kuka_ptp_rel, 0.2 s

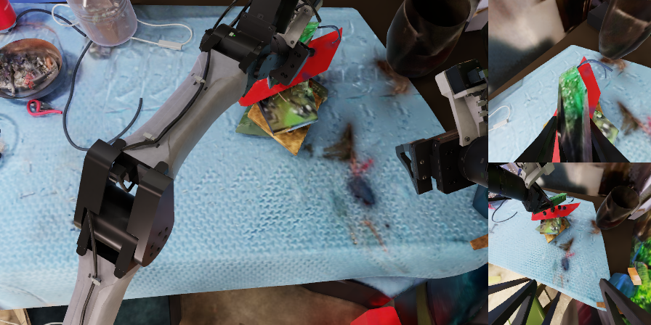R joints -20 71 73 -56 -27 -31, 321 -261 253, 64 25 -72, 35 -94 -1, 91. L joints -29 136 128 -37 2 9, 551 -83 148, 60 -36 -72, -61 -79 -10, 40. Camera -2 6 847, 44 -2 -90, 0 -100 2

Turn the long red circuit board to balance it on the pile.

R: GRIP(92.0)
L: PTP_REL {A1 0.00, A2 -0.07, A3 -0.21, A4 0.12, A5 -0.01, A6 0.00}
L: GRIP(0.0)
